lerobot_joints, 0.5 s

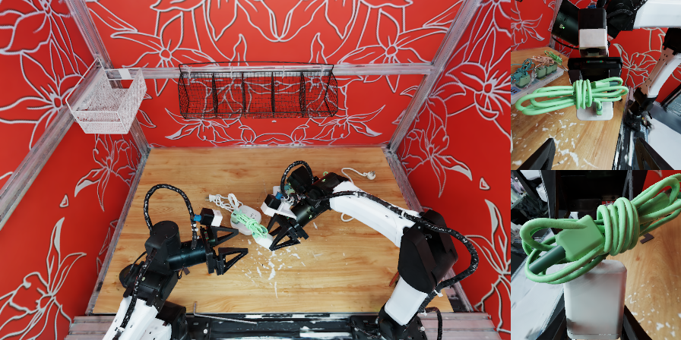R joints 39 101 81 -59 -66 -53, 181 29 214, -49 77 -40, 86 33 -40, 45. L joints -14 32 25 -10 53 -9, 162 114 249, 31 -94 -16, -86 -35 37, 75. Camera -134 63 880, 65 1 -76, -1 -100 -1
{"right_j1.pos": 38.6, "right_j2.pos": 100.9, "right_j3.pos": 80.5, "right_j4.pos": -59.3, "right_j5.pos": -66.1, "right_j6.pos": -52.5, "right_grip.pos": 48, "left_j1.pos": -13.7, "left_j2.pos": 31.7, "left_j3.pos": 25.3, "left_j4.pos": -10.0, "left_j5.pos": 53.4, "left_j6.pos": -9.1, "left_grip.pos": 80}

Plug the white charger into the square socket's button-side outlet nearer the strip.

{"right_j1.pos": 38.6, "right_j2.pos": 100.9, "right_j3.pos": 80.5, "right_j4.pos": -59.3, "right_j5.pos": -66.1, "right_j6.pos": -52.5, "right_grip.pos": 0, "left_j1.pos": -24.5, "left_j2.pos": 41.7, "left_j3.pos": 28.7, "left_j4.pos": -7.6, "left_j5.pos": 44.4, "left_j6.pos": -8.6, "left_grip.pos": 81}
